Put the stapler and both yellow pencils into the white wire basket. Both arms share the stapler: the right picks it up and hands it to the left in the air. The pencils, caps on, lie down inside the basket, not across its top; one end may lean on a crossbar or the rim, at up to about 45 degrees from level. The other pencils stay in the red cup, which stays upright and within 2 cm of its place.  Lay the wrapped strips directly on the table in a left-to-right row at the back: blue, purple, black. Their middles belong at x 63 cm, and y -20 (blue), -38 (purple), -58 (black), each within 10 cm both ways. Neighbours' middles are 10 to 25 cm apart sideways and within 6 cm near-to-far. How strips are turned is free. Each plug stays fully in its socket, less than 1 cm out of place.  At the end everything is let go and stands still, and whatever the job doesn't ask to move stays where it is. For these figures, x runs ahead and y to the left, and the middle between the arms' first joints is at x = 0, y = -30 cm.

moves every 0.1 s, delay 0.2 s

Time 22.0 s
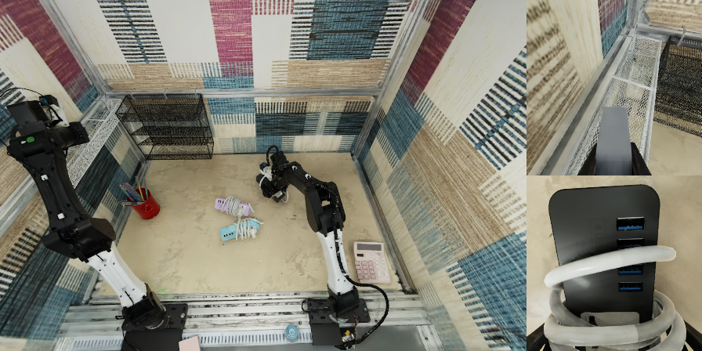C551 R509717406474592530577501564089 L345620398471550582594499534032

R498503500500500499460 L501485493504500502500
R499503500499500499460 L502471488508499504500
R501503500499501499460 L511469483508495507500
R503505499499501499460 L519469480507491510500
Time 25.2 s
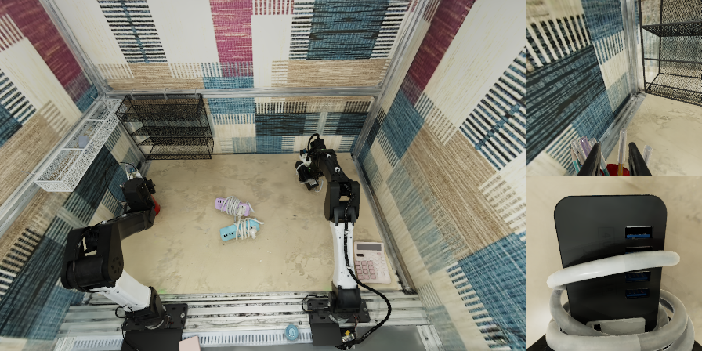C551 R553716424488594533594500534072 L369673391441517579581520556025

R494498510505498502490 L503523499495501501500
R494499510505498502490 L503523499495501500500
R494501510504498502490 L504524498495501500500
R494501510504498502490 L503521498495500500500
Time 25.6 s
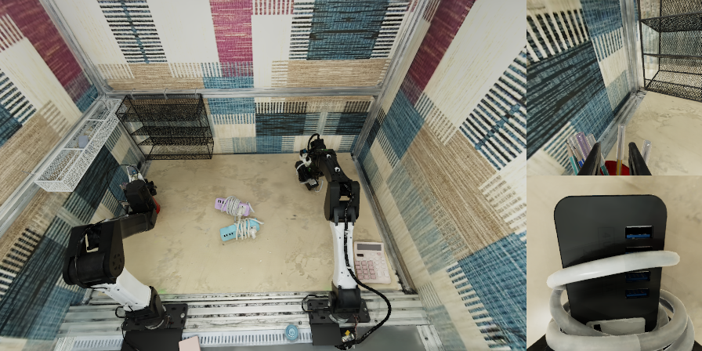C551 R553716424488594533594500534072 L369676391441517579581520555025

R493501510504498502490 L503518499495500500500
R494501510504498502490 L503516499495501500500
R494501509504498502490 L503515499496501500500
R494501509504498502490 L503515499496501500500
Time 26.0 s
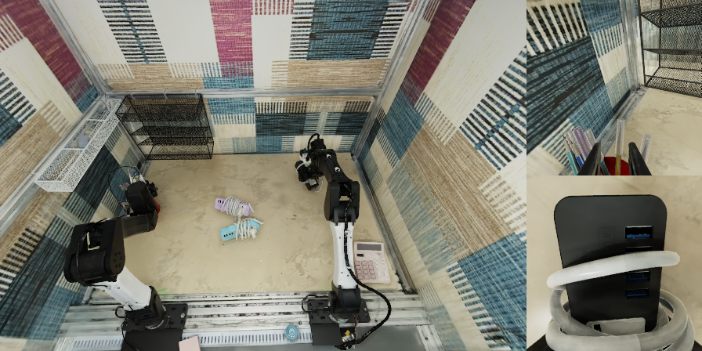C551 R553716424488594533594500534072 L369678391441517579581521555025

R494501509504498502490 L503515499495501500500
R494500509504498502490 L503514499495501500500
R494501509504498502490 L502509500497500500500
R494501508504498502490 L501507499
R494501507503498502490 L501505499
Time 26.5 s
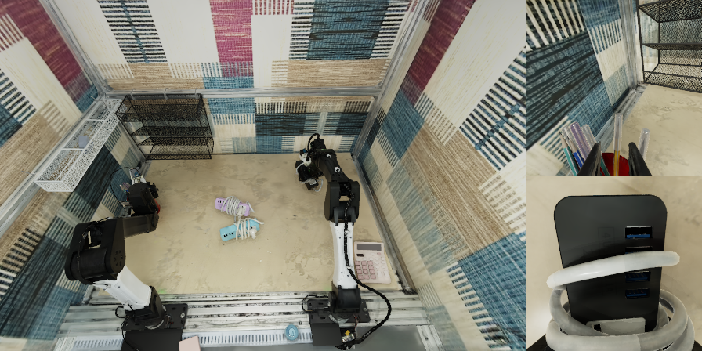C551 R553716425488593534594500534072 L369680390442519579581522555025

R494501507503498502490 L500502499
R494501506503498502490
R494501506503498502490
R494501506503498502490
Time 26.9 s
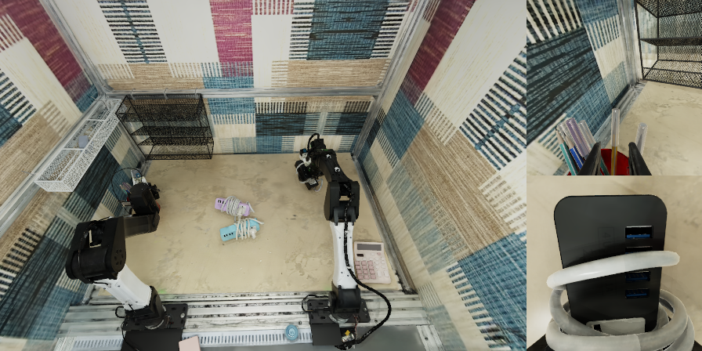C551 R553716425488593534594500534072 L370681390442520579581522554025

R494501506503498502490
R495501504502498502490
R495501503
R496501502
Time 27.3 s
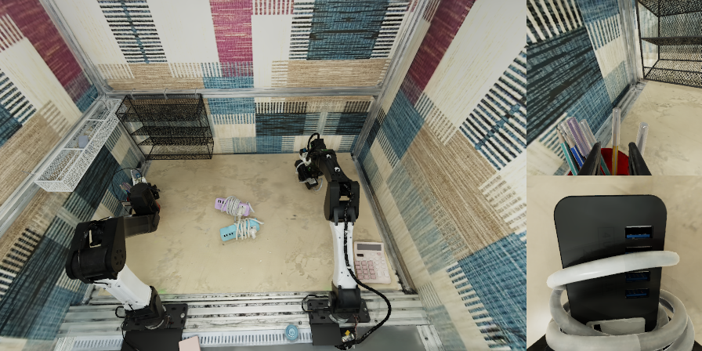C551 R553716426487593535594500535072 L370681390441520578581523555025

R496501500
R497502499
R497502499
R497502498
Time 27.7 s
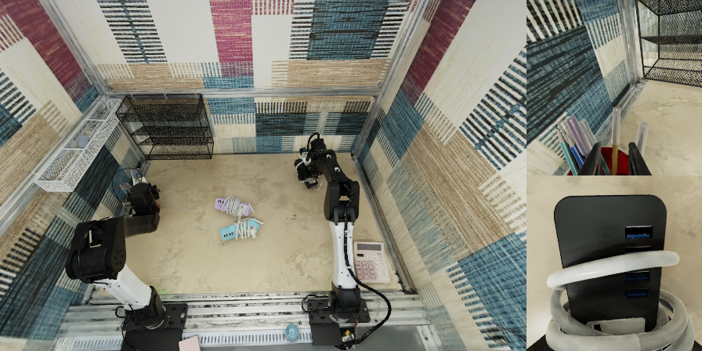C551 R552716427486592537594500535071 L370682390441521578581523554025

R497502498
R498502498
R501501495498501499490 L494498509500502502500
R503501492496502498490 L489499518500504503500
R503501492496502498522 L485500523500504503500
R503501492496502498522 L484500522501503502500
R503501492496502498520 L487498519502502502500
R504499490496502498500 L490497517502502501500
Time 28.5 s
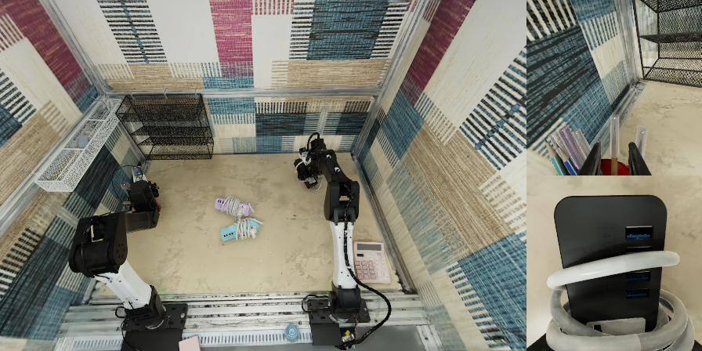C551 R552716427486592537593500536082 L367683394442521579581525553025

R506485485495502498500 L494496513503503501500
R507474480494501499500 L495496509502503501500
R507460479496500499500 L497496505502502501500
R506443482499499500500 L497496505
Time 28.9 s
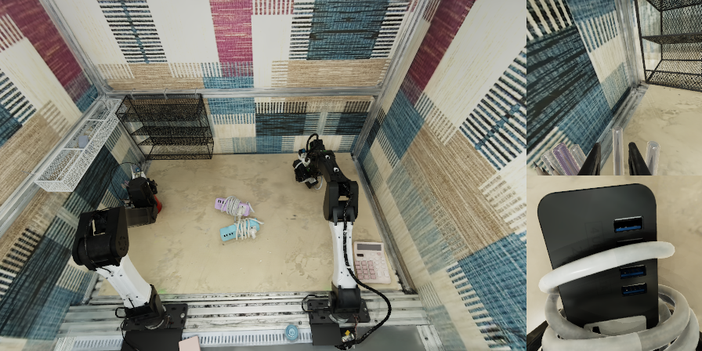C551 R552718426487593535593500536092 L365684398442521579581526553025

R498433483503494499500 L497496505
R490428485507488499500 L497496505
R480434483508484499500 L498497504502501500476
R471444480507481499500 L500499502501501500476
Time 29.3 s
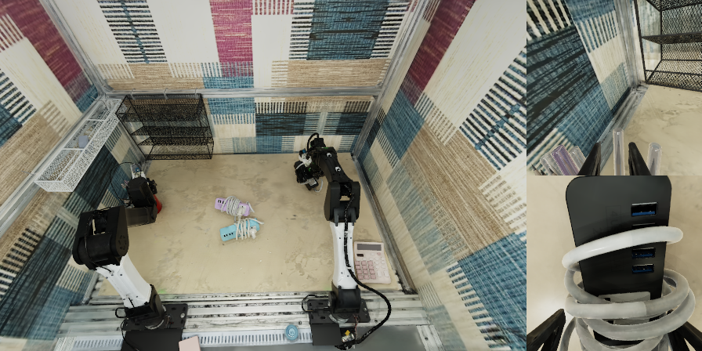C551 R552712420487595529593501537092 L364684399442520579581526553025

R463460475505481500500 L500499501501501500491
R461471473503482501500 L500500500500500500492
R461476474503484502500 L498490503499499500492
R461475479505485503500 L497480507497499499492
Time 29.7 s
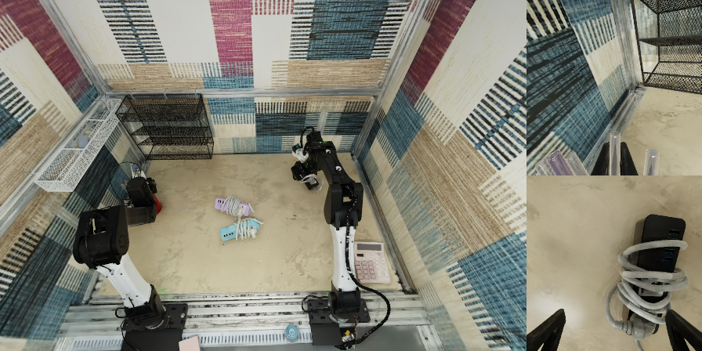C551 R543700415484594530586498552092 L364684400444520580582525551009

R461475481507486504500 L496467512
R461475483507487504500 L497459513499499500492
R460477484508487505500 L498455511
R460478485508488505500 L499455509
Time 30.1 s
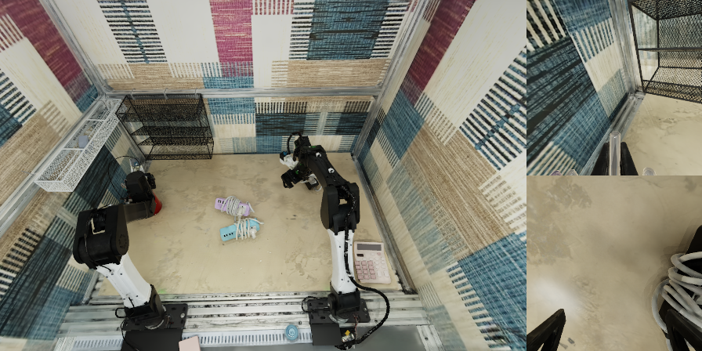C551 R531701406480595525577500564092 L364679404444521580582526551009

R460480483507488506500 L500455507
R459479484507488506500 L500453505
R459479484507488506500 L499453502497498500492
R459479484506488506500 L498455500496497501492
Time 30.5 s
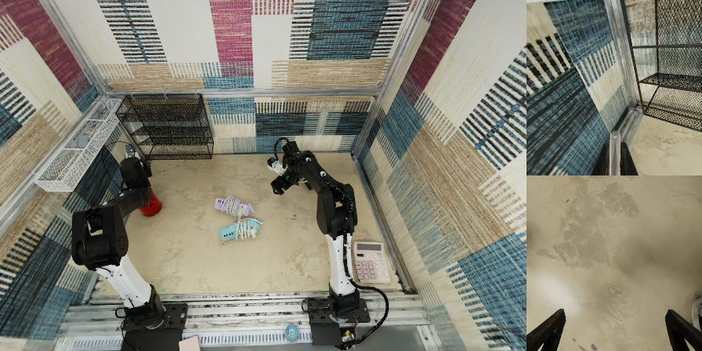C551 R518702399475594523569501572092 L362667410444520580582525551009

R459479483506488506500 L499458493491496504492
R460478482506487506500 L500461486486494507492
R460479481506487506500 L501462479483493509492
R460478481505487506500 L503461476482493510492
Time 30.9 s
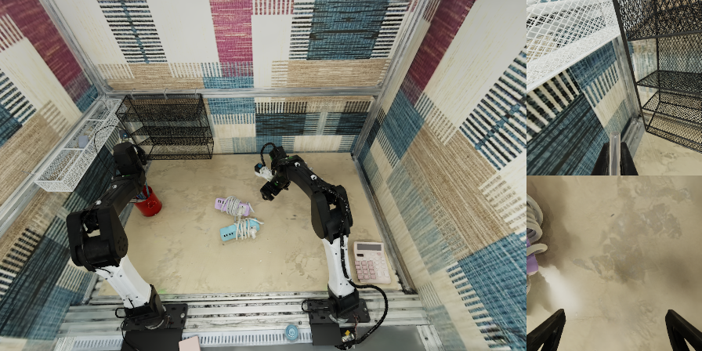C551 R505703393471593520560502580092 L361654413443521579581528551009

R462478483505487506500 L504460474481493511492
R464478484505487506500 L502461473481492511492
R469479487505489506500 L501460471481491512492
R472480489505490506500 L502459468481491512492
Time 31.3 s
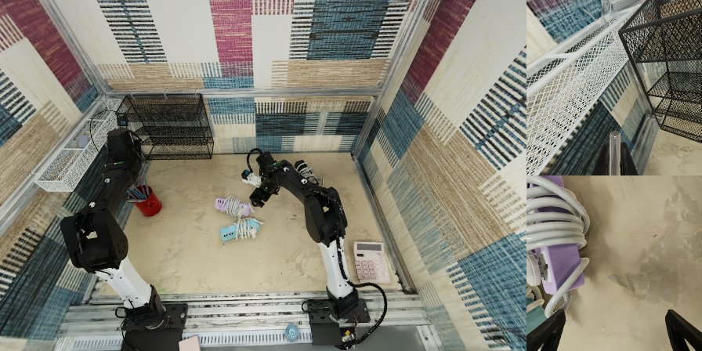C551 R493704386467593516549502587092 L361642411437526573576543550009

R472480490505491506500 L502460467481490512492
R473481490504491506500 L502462466481490512492
R475482492504492506500 L501467467480490513492
R478482494503493506500 L501473468479490513492
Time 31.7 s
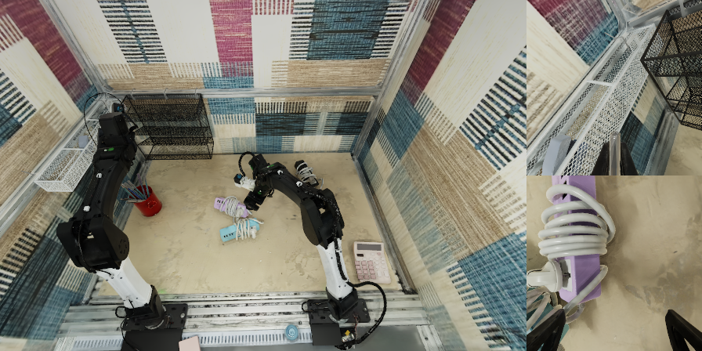C551 R487703382465592514542502591092 L362626406430526566567557548009

R483483498504494506500 L501479470477489513492
R486483501504495505500 L501481471477489513492
R487484501503495505500 L499480471476489514492
R487485501503496505500 L497478470476489515492
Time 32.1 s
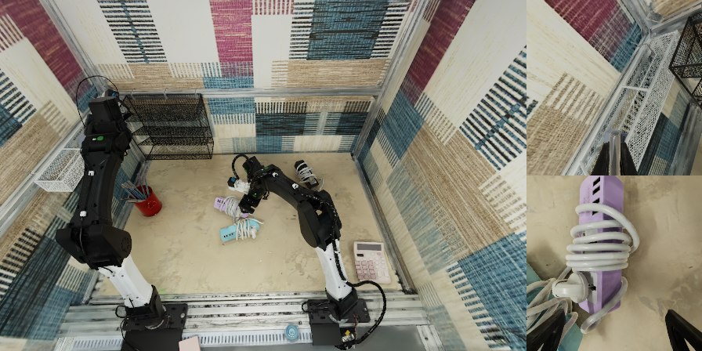C551 R482703379463592513537502593092 L362611399422523558555570546009

R488486500503496504500 L489478478478489516492
R489489500502496504500 L483480487481489516492
R489489500502496504500 L477495497482490514492
R490489501502497504500 L475509503483492511492
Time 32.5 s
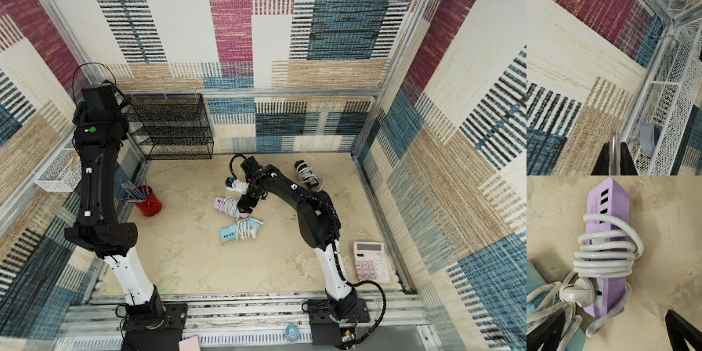C551 R479702378461591513534501594092 L361599394415518550541582540009

R491489501502497504500 L474517504485493508492
R492488502502497504500 L478514504490494505492
R492488502502497504500 L484510503494495504492
R492488502502497504500 L489508502496496502492
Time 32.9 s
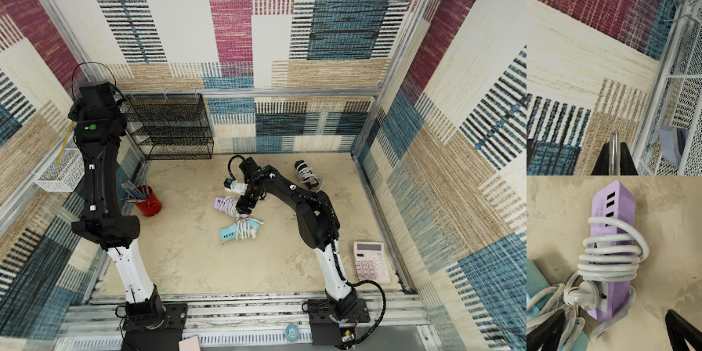C551 R478702377461591512533502594092 L355600396411516543530591529009

R492489502502497503500 L491507500497496502492
R492489502502497503500 L491507500498496501492
R493489501502498503500 L491509500498497501492
R494489501501498503500 L491510501497497501492
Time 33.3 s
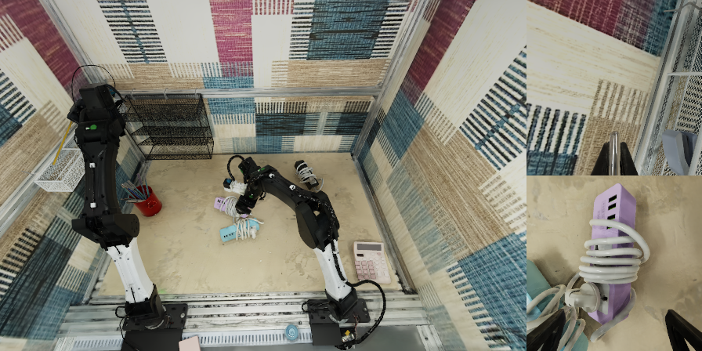C551 R477702378460591512532501595092 L352602398410516541528593526009

R495490501501498503500 L491511501497497501492
R496490501501498503500 L495502497499497501492
R498494500 L497501497
R499496499 L498501496
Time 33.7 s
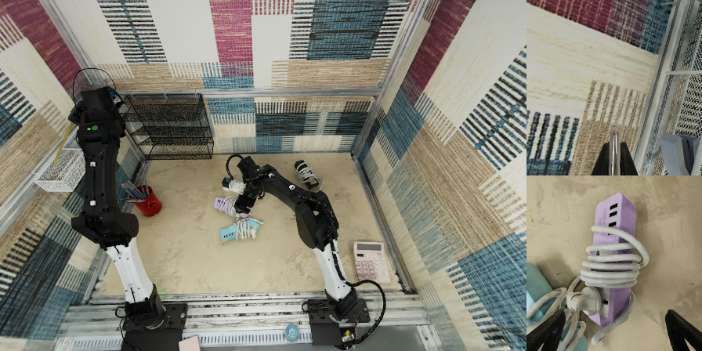C551 R476700378459590513531501595092 L349605399410516540527593524009

R500497500 L498502496
R500497500 L498502496
R501497500 L498502496
R501498500 L499499495
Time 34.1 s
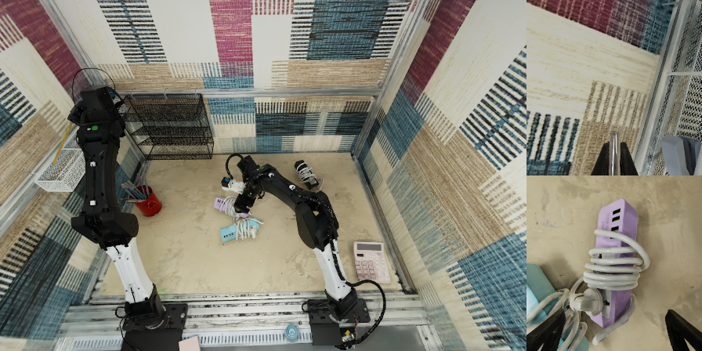C551 R475700378458590512530501595092 L349605400409516540526593524009

R501498501 L499498495
R501498501 L499498496
R501498501 L500498497
R501498501 L500496497
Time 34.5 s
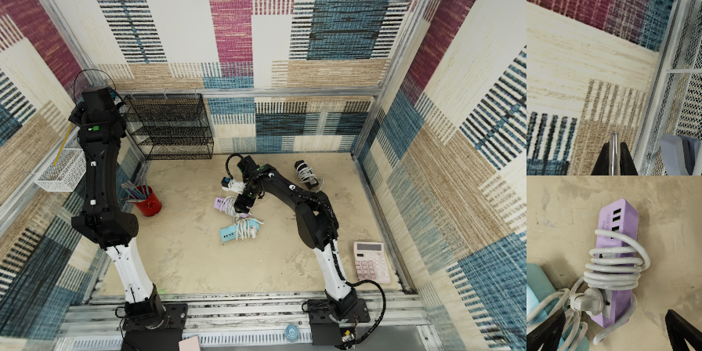C551 R475700378458590512530502595092 L349606399409516538526594523009

R501498501 L501496497
R501498501 L501496498
R500498500 L501496498
R500498500 L501496498
L501496498
R501498501 L501496498
R500498500 L501496498
R500498500 L501496498
L500497498
R501498501
R500498501
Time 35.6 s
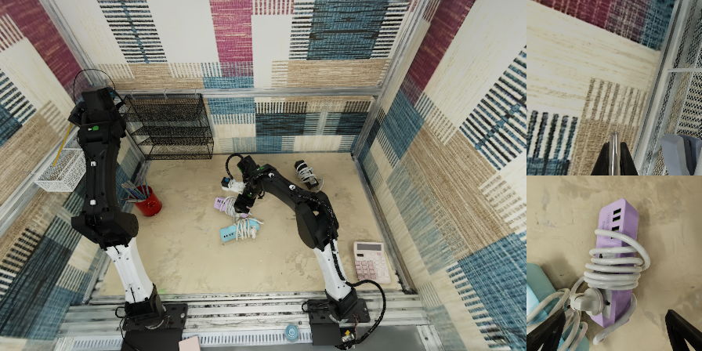C551 R475700378458590512530502595092 L348606399409515537526594524009

hold
hold
hold
hold
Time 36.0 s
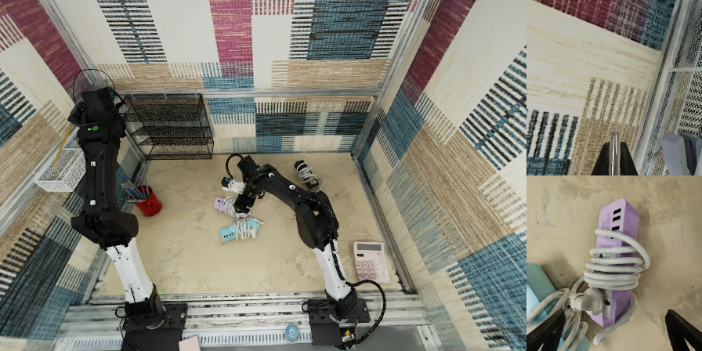C551 R475699378458590512530502595092 L348606399409516537526594524009

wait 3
R493510503501504500500 L501504497501502495492
R486520507502508501500 L501507494502504491492
R480531507502508500500 L502507491504506488492
R477544504500507499500 L502511491505506487492
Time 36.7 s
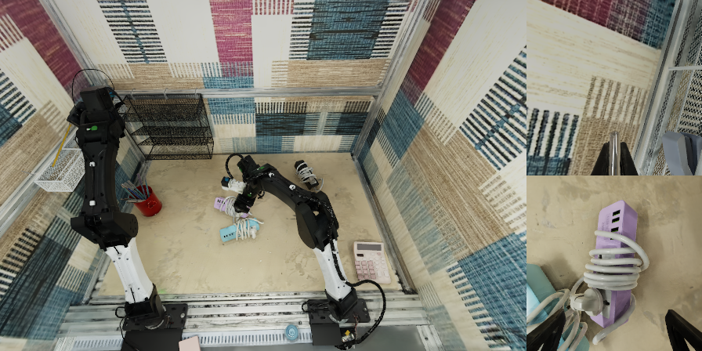C551 R475699378457589513531501595092 L348605398409517538527593525009

R480553502498505498500 L503517494504507486492
R484559502496504496500 L504522497503507485492
R489555502496503496500 L503526501501507485492
R490549502497503497500 L502529504500506486492
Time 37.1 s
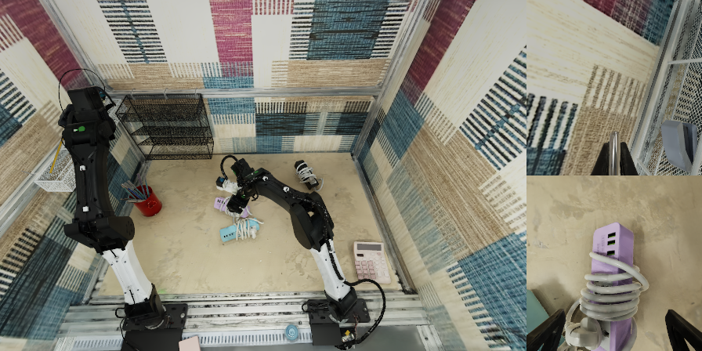C551 R468703380456588518535499594092 L348605393413524543539587529009

R492537502498502498500 L502530506500506487492
R493528502 L503527506501505489492
R496524501 L503522505501505490492
R497523501499501498500 L502518504502504492492
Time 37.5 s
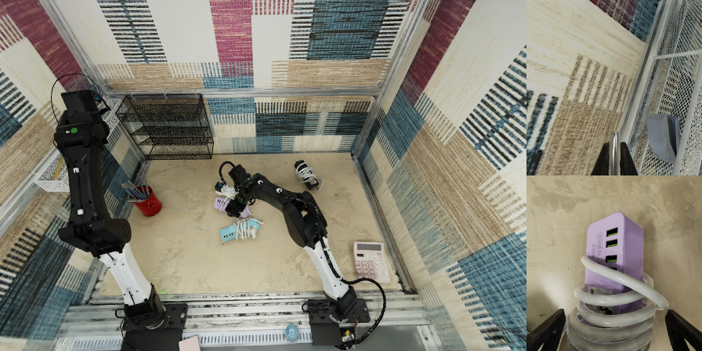C551 R466712380457589516536500593092 L348610392418533547550581530009

R497523500499501497500 L501513504501503495492
R497523501499501497500 L501512505500502497492
R499521500499501498460 L501509510501502498519
R502516499498501498460 L501510512500501499519
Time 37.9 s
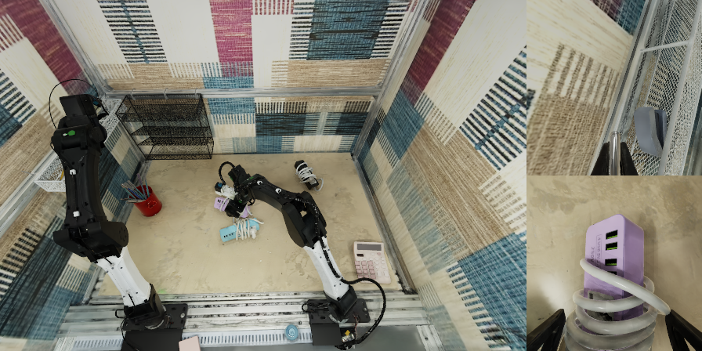C551 R465713381457589517536500593092 L348614391422539549557577529009

R506512500499501497460 L501510512500501499515
R506511499498501497460 L500510511
R506511498498501497460 L509507503498500499500
R505510497498500498460 L518504495
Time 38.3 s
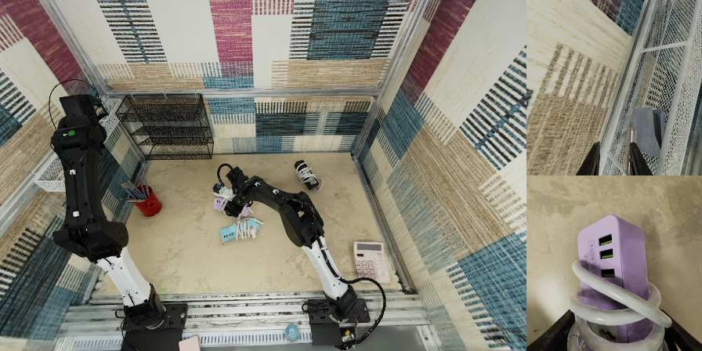C551 R463715381457588517537500593074 L348615391422539549557576529027

R507497493496500497460 L529509490492501498500
R510485491495501496490 L539513486488503497500
R514474499496504497490 L539519491486505497500
R518463508498507498490 L535525496485506496500
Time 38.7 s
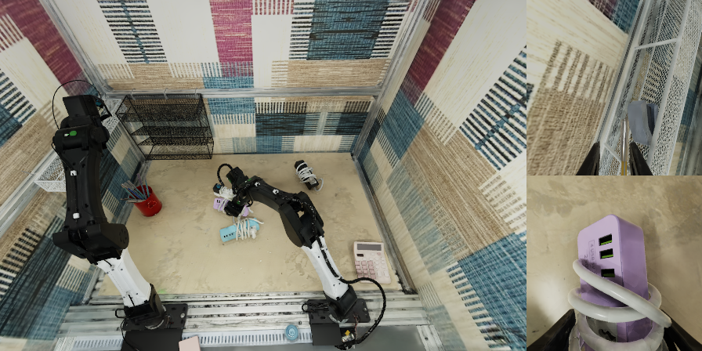C551 R464715381457589517537500593073 L353615389423541549558576528027

R514460513500508502490 L523523498487505497500
R517463522502511504490 L520530497486507497500
R520468527503513505490 L520537498485509496500
R522471529503515505490 L522546497483512494500
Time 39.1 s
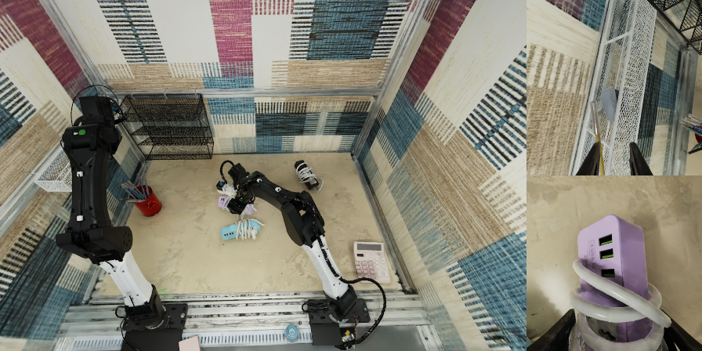C551 R469713383464592516543501590073 L363619387428549549562577516027

R523472532503516505490 L522548498483514494500
R522473533504517505490 L520550498483515494500
R521473534504517505490 L519550498484516494500
R521474534504517505490 L518548500485517493500
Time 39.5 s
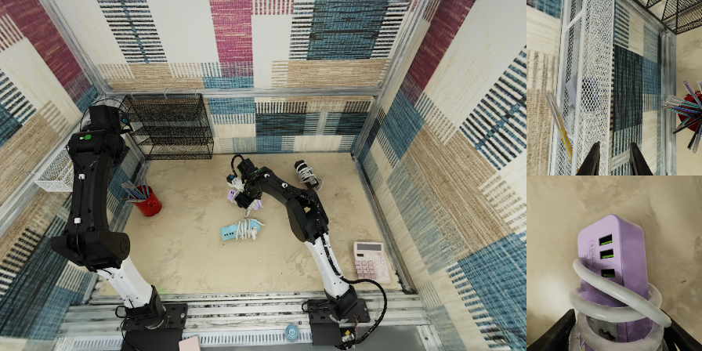C551 R479713390468592521556501583073 L367630383435560546567574499027

R522474534504517505490 L516547500486517493500
R524474534504518505490 L515547500486517493500
R525473534504518504490 L514548499486516493500
R525472535504518504490 L513549498486516493500
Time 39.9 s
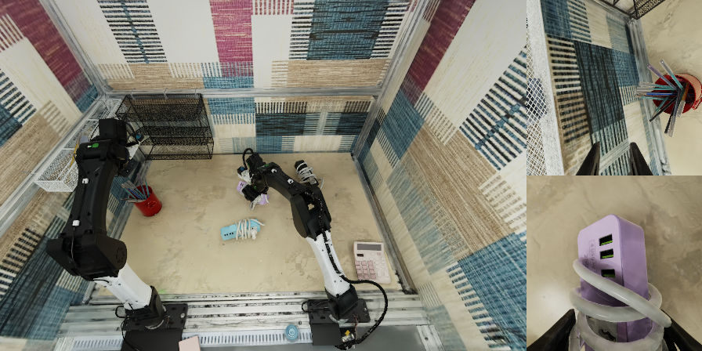C551 R488713399473592527570500572073 L372644380446572544571567479027

R525473534504517504490 L513549498486517493500
R526473533504517504490 L513548497486516493496
R527474531503518503490 L512545497487516493500
R526475533504517504490 L511542497488515493500
